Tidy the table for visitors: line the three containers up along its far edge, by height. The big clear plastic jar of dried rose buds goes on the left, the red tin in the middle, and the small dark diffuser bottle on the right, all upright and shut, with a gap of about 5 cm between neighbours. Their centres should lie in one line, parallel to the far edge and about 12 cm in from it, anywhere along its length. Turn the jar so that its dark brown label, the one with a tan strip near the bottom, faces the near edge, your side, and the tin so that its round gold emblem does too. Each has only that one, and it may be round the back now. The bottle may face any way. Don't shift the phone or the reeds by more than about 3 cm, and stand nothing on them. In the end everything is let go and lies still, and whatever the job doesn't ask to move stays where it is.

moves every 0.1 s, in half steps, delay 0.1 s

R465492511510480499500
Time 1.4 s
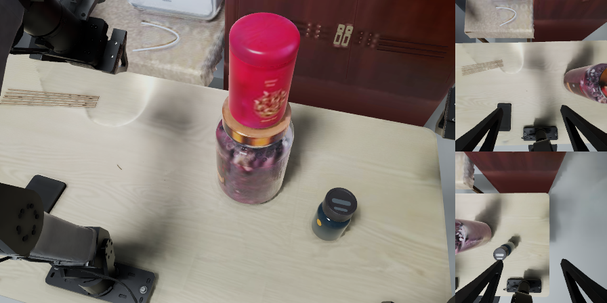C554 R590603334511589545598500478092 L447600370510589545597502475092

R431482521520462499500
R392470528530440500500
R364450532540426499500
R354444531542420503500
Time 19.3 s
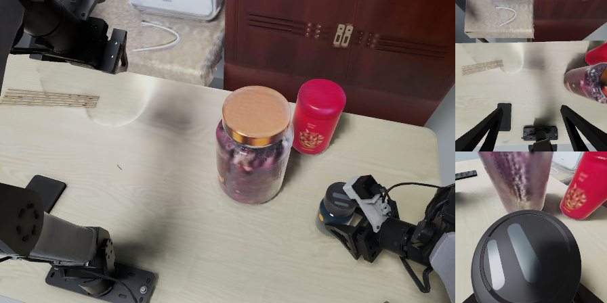C554 R553660330441556559570498572063 L447600370510589545597502475092

R494480504508496503490
R494484502506498504490
R494490500504498504490
R496494500
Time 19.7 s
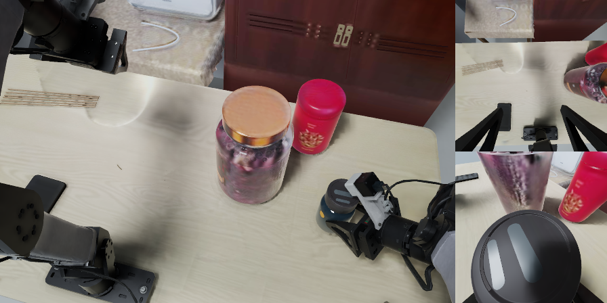C554 R553658331441554560569497572063 L447600370510589545597502475092

hold
hold
hold
hold
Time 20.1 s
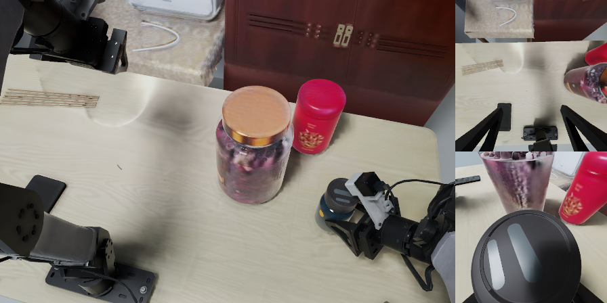C554 R553657331440553560569497572063 L447600370510589545597502475092

R516494527504500498490
R532490552510500495490
R548492577508500495490
R557494592510500493490
R566496605508500493490
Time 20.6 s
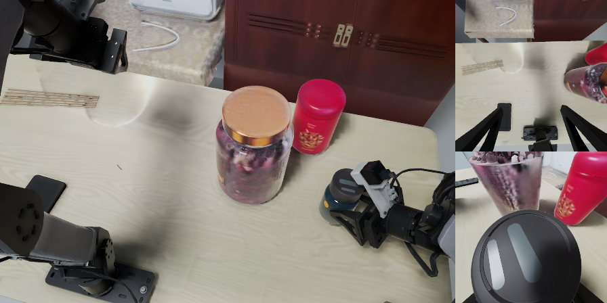C554 R557656337439553559569500572063 L447600370510589545597502475092

R571500613508500493490
R569504611502500498490
R564510604498500500490
R559510598
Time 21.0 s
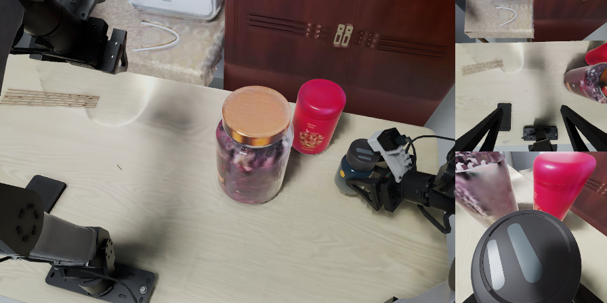C554 R569656357439553559569499572063 L447600370510589545597502475092

R555510592
R548512581
R542512573494498502490
R534516558496498500490
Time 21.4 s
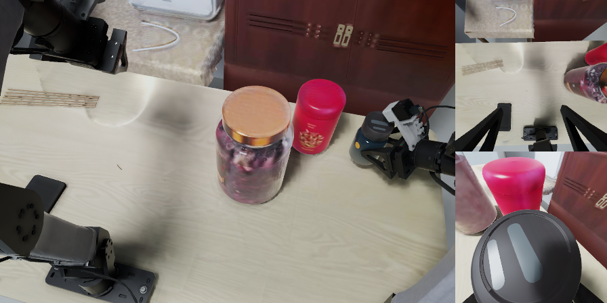C554 R580655373440552561569496572063 L447600370510589545597502475092

R528520550500498498490
R512536521498500500490
R498552502494500502490
R493556492492500503490
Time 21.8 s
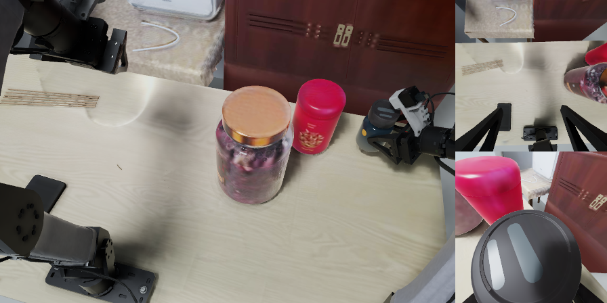C554 R583657379440552561569496572063 L447600370510589545597502475092

R493558492
R494552494
R496546496
R498540498
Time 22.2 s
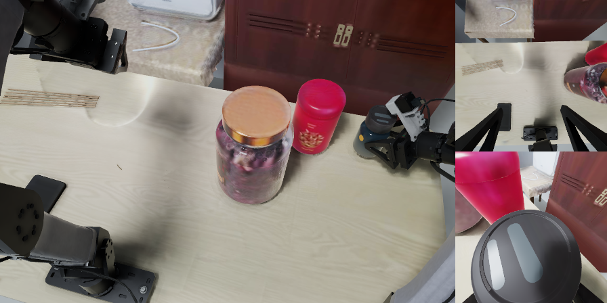C554 R583660379439553560569499572063 L447600370510589545597502475092

R498540498500500498490
R498538496
R496536496
R496532494
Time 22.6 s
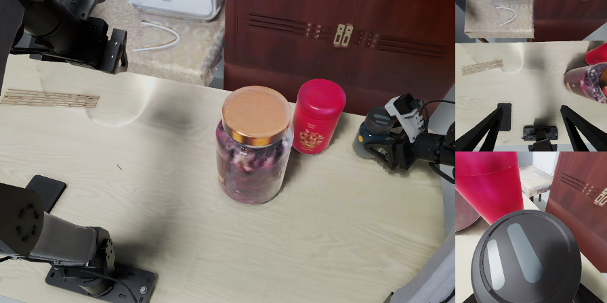C554 R583662379439552560569498572063 L447600370510589545597502475092

R496532494
R496532494
R496532494
R496528494
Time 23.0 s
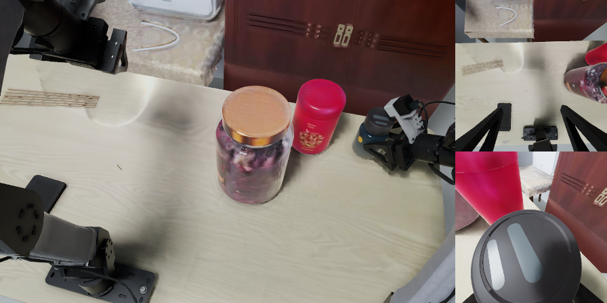C554 R583664379439552560569498572063 L447600370510589545597502475092

R498516498
R502510498
R502510498
R502510498
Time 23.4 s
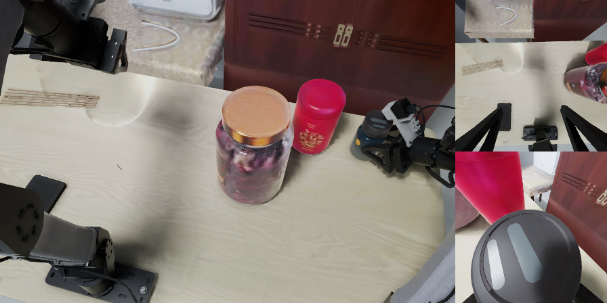C554 R582664379439552560569498572063 L447600370510589545597502475092

R502510496
R502510498
R502510496
R502510496
R502510496
R502510498
R502510498
R502508498498500498528 L522504528499496484500
R502508496498500498528 L544508555496494468500
R502506498498500498518 L562526578487488457500
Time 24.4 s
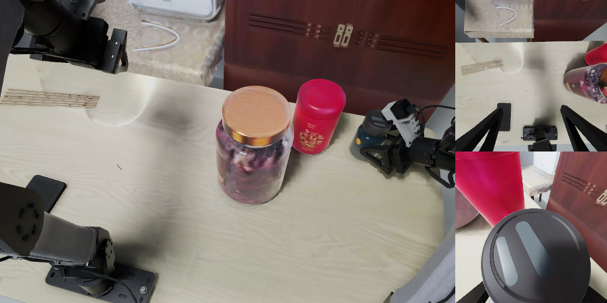C554 R582665379439552560569498572081 L447601371511589544597500476092

L571532587482486451500
R511486489 L580550576476482450500
R520476478502498502500 L587564564470480448500
R532472447498498506500 L598566547468482446500
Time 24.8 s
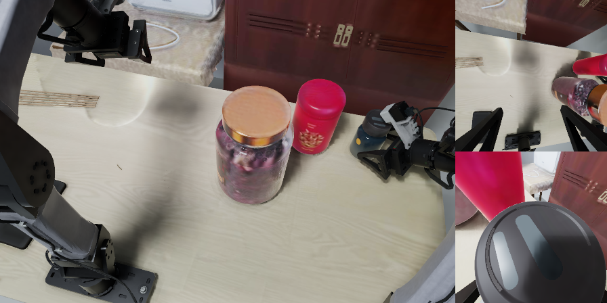C554 R582666378439553559568497573090 L456610383525591533597479485092

R540466419495498512500 L603570532466484444500
R546450414497508512500 L605568512464486445500
R538430423503516510500 L604562496464490445500
R481418437503520508500 L601558486460492447500
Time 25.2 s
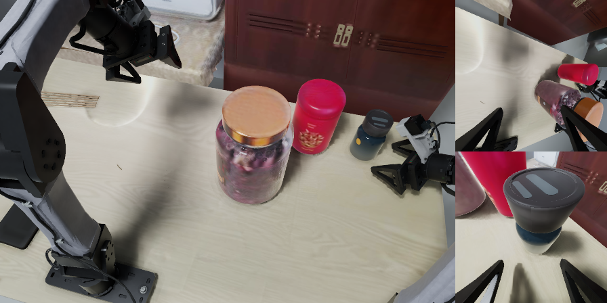C554 R591667367441555559571500570090 L470623386545587518589454500092

R434414443499522510500 L599558483454494451500
R410428453495524514500 L593544483451494456500
R409442467495524516500 L591534479445496462500
R404458471492530523500 L582532476441498468500
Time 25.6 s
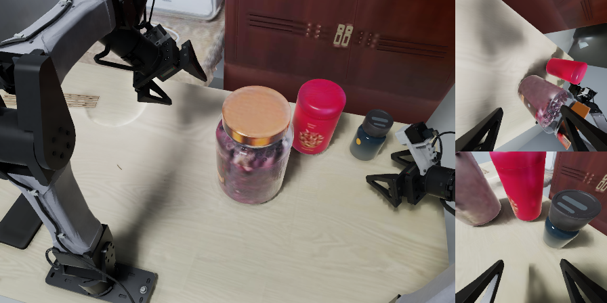C554 R577658356443554562576506564090 L483632384560580501579440514092

R395466470490534527500 L578536474440500472500
R381464471490536531500 L570530475442500478500
R380460477494538533500 L562526469443500484500
R381452487499536538500 L554518470445500488500
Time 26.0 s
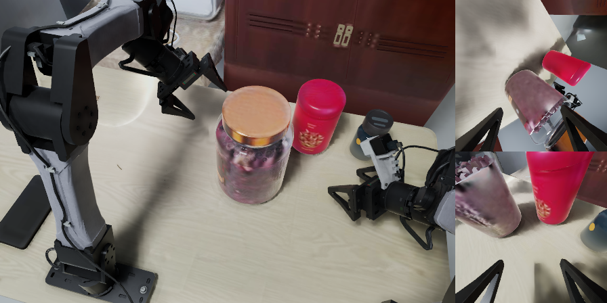C554 R557658347443553562580519557090 L492639383566573484574439527092

R383446497503538544500 L550516468447500492500
R400442505507530542500 L540514471452500496500
R413442511509526539500 L534514471456502499500
R439442521511522533500 L526512476462502499500
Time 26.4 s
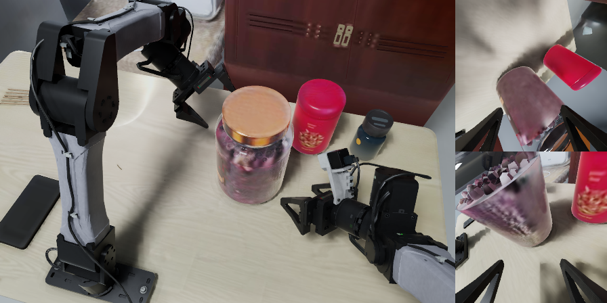C554 R533657339438547563578535551090 L498644383567569471574443536092

R452444524510518529500 L520510476466500501500
R472442530514518523500 L514506477470500500500
R482446529516516521500 L514500477472500500500
R496454526515514515500 L512496479476500498500
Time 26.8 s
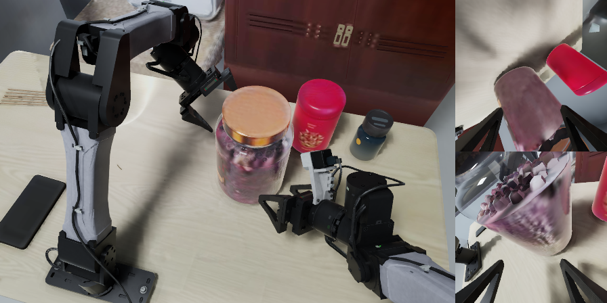C554 R523655339435541564576544549090 L501647383565567465576447539092

R502460522513512511500 L510494477478498498500
R505462520513510509500 L506494477478498498500
R503464518513508507500 L506492477478498498500
R503464518513508507500 L506492477480498498500
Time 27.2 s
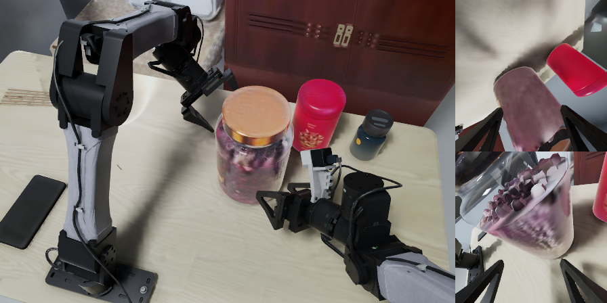C554 R523654340436539566576546547090 L501648382565567464576448539092

R503466516512506505500 L506492479480498498500
R503468514512506505500 L507494481482498497500
R503474510510504503500 L505496484486498499500
R501480508508502501500 L501496488492500501500
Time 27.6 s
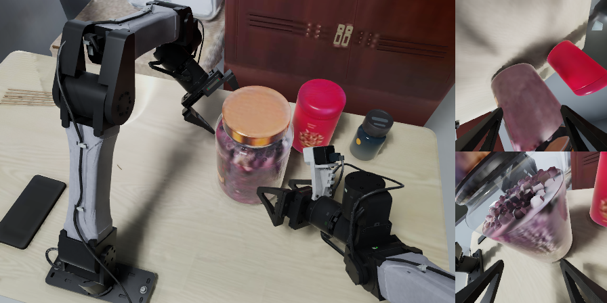C554 R523651342437535569576546546090 L502647381566564459575450543092

R500490504 L500496494
R500496502
hold
hold
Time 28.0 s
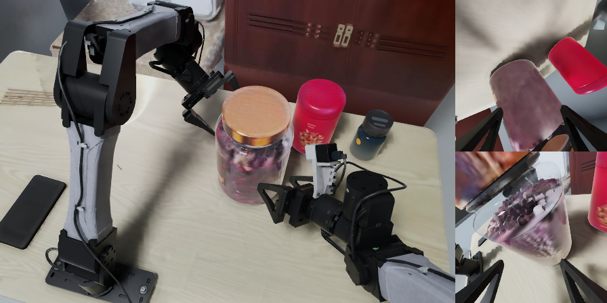C554 R523650342437534570576545547090 L502646380565563458575451545092

hold
R494486521504502502500 L510500493504498498500
R489474541510506503500 L519498485506498496500
R484474549510506501500 L524498472504500496500
R482476548508504501500 L524488466506500496500
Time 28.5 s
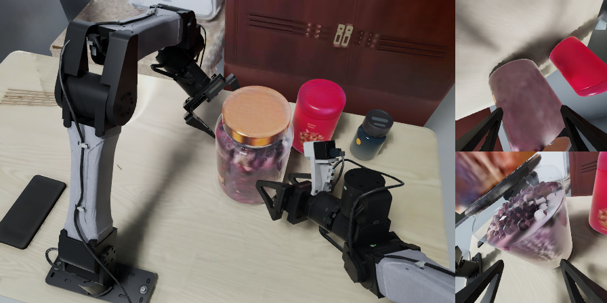C554 R522649345437533571576544547090 L504649376565562455576454546092

R484484527504496502500 L518472479507498491500
R487490511500490502500 L511466487505494490500
R490484505504478502500 L516462479499490484500
R490480501506468502500 L520458474497482480500
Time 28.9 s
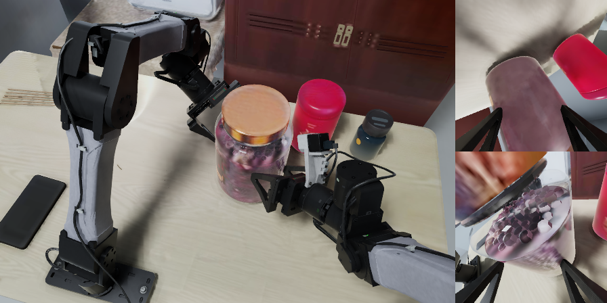C554 R520648347437533570576544548090 L505649375565563457575454547092

R490484495506452502500 L512462473499470482500
R493488488504440502500 L506464473501462482500
R495492486504436502500 L504464470503458484500
R499496484502434504500 L504466470505458486500
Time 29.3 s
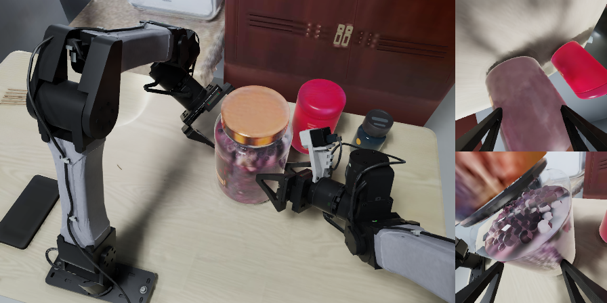C554 R522648347427533559568544559090 L502649373571563468567454558092

R499496480500436506500 L509464465505460486500
R498498478499438508500 L513464465507464483500
R498496476499442510500 L513462463507464481500
R500494474497444512500 L515462463509464481500
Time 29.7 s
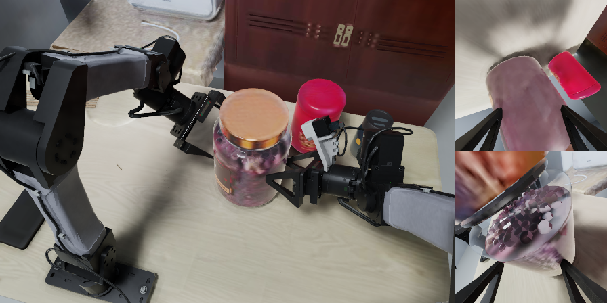C554 R524648349413534536548544576090 L498649368576564489549455575092

R499490480495448514500 L517460463511466481500
R499486484493452519500 L519460460511468481500
R497490490493462515500 L523460462513480481500
R500494496493472511500 L527462458513492481500
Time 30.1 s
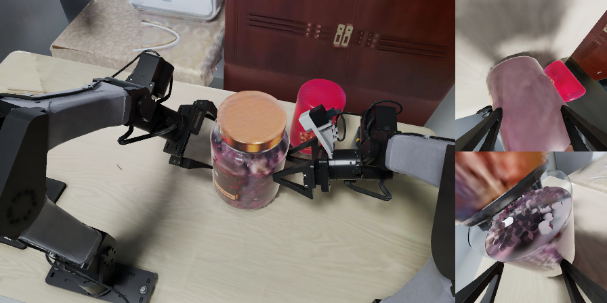C554 R524648351407533514528543586090 L495649363576565508529455585092

R508500493490486507500 L524468472511504483500
R516506495490496503500 L517472483507512485500
R523512490488502501500 L508476493509514489500
R531518484484502497500 L496478502512512493500
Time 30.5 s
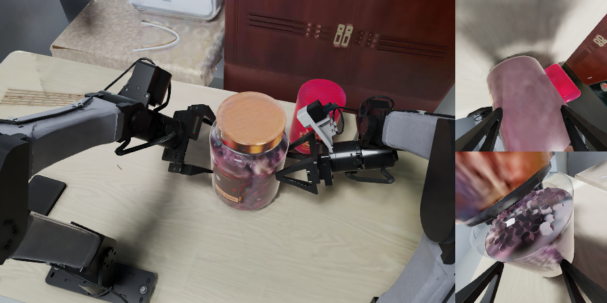C554 R525648351406534509523541588090 L494649361575565511525456586092

R540518471480504498500 L487478511513512491500
R541516457478504500500 L477480516514510493500
R525514464482508499500 L482482521516512493500
R508514475488510497500 L490480525518516493500
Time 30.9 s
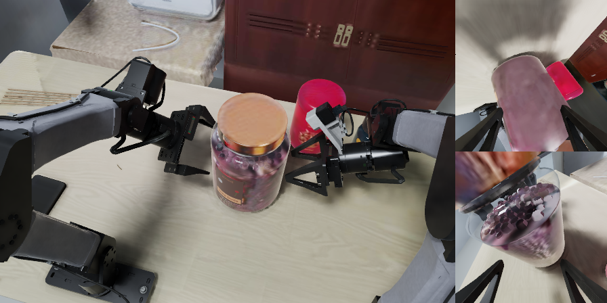C554 R531650351408538513528537589090 L492648360577564506528457586092

R498508474490516495500 L498482526518522493500
R498496478496524494500 L500482528519524493500
R496492476493528492500 L498482530519528491500
R496494474491530493500 L498482528519530491500
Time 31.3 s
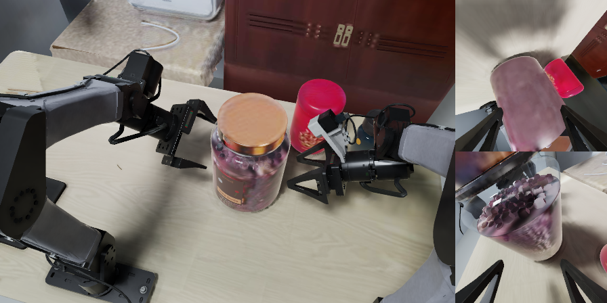C554 R532651349412543521537533587090 L492647363579562500535455582092

R494500474489532493500 L498484528519532491500
R494504472490534495500 L500486524517532491500
R494508472490538495500 L502486522517534491500
R494508476490542495500 L503488520515536491500
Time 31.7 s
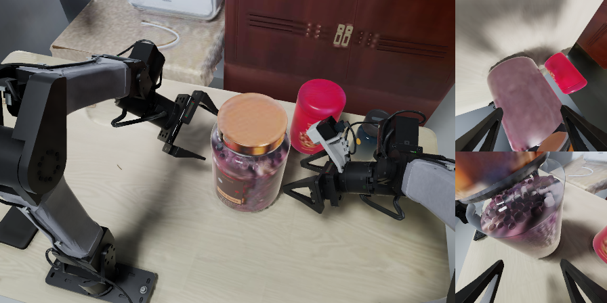C554 R531649345420549535552528581090 L493646368580559490545452575092

R494510478492548495500 L507490516515538491500
R497512482494554494500 L509490511513538491500
R495516484496558498500 L509494507512538493500
R495518488500562500500 L508494505512538493500
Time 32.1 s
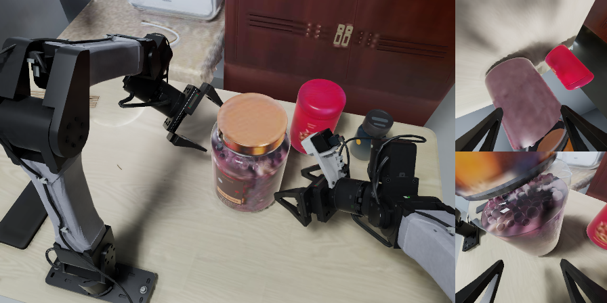C554 R528649339433551553570522568090 L495646372579557476557448564092

R493522492502560504500 L510500503512538495500
R496522498504558504500 L508502501510538497500
R502534504502554502500 L512504497510538499500
R504546506498550498500 L512504495510538499500
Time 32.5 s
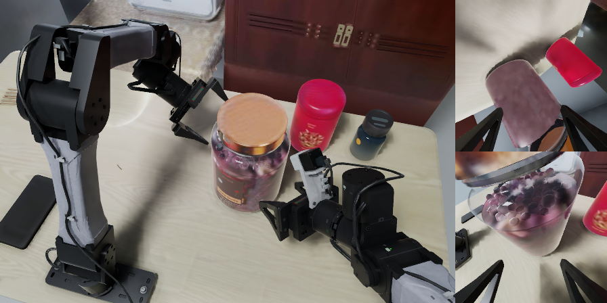C554 R524651335443550566581520555090 L497646375576556467564445553092

R509540507500548498500 L512506493510536499500
R509528507506544498500 L512508495510536499500
R511516509510544499500 L510508497510530499500
R513510511514544501500 L510506497510526499500
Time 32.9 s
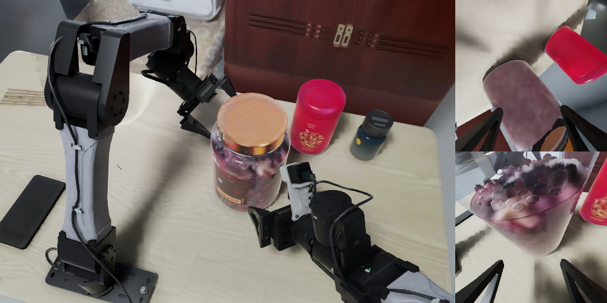C554 R520656334455550574589518543090 L502646377572555457570441540092

R503486518521546506500 L506504498510520499500
R496466524525546510500 L504504500508516499500
R494462523527548510500 L502506498508514499500
R498462522527550508500 L500508498506512502500
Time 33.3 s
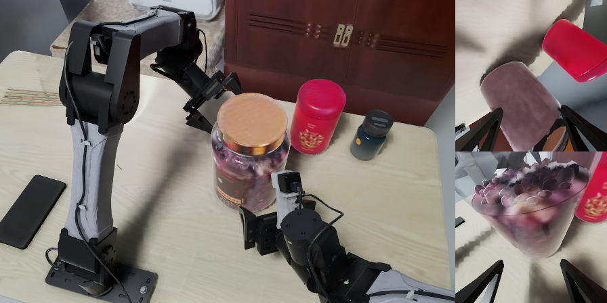C554 R517656334466544583594514531090 L504646378569555453571438533092

R496462520529548506500 L498506496506510502500
R499466518531548506500 L496506496504508504500
R503468516532548500500 L494508494504506504500
R503468514532546496500 L492508497504506504500
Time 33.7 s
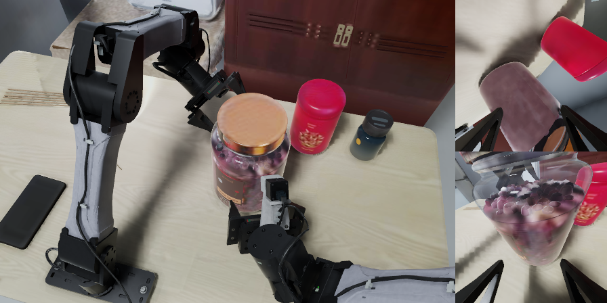C554 R513653334482532593598509515090 L505645378569554452571437530092

R503470512529542492500 L492510497504506504500
R503476510527538490500 L494510494502506504500
R507488508521532486500 L494508496502504504500
R508494505517526483500 L496506498
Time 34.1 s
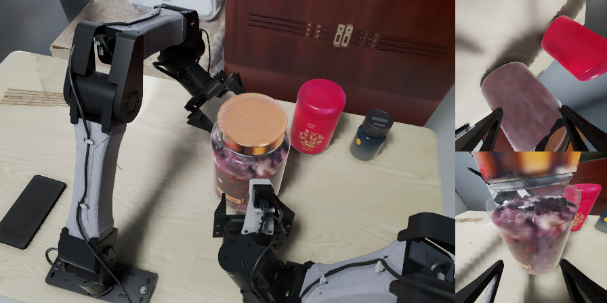C554 R510650336496521598600507503090 L505646377568555451572437529092

R510494505513522483500 L496504498
R510496503511518483500
R510500501507514485500
R510504501503510488500
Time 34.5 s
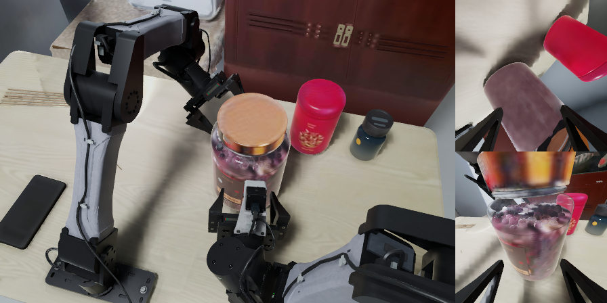C554 R510648336504514599600504495090 L504646377567556451573437527092

R510506501501506488500
R508510499499504488500
R506512500499504486500
R506512500497504488500
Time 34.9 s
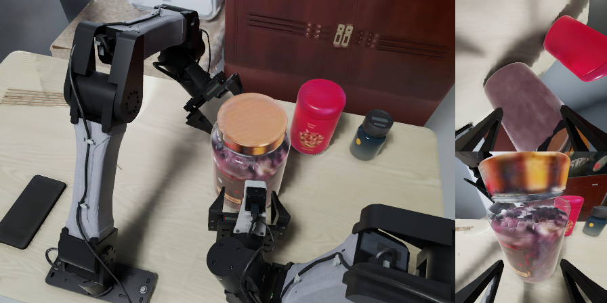C554 R511648336507513599600502493090 L504646377567556451573437527092

R504510500497502492500
R502506500
R502508500498500494500
R502508500498500494500
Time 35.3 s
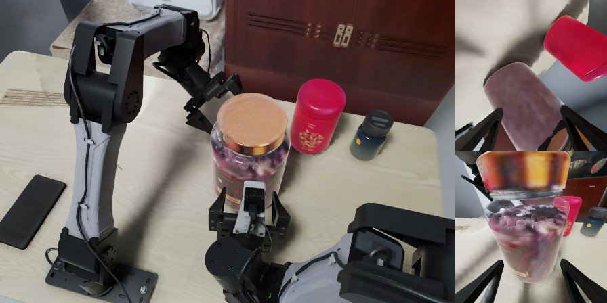C554 R511648336508512599600501492090 L504646377567556451573437527092

R502506500
R502504500
hold
hold
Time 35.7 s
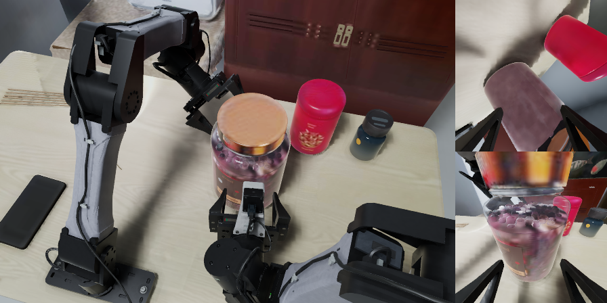C554 R512649336508513599600498492090 L504647377566556451573438527092

hold
hold
hold
R481494517500496504500 L505494492502500498500
R464492533503492508500 L509492481504498496500
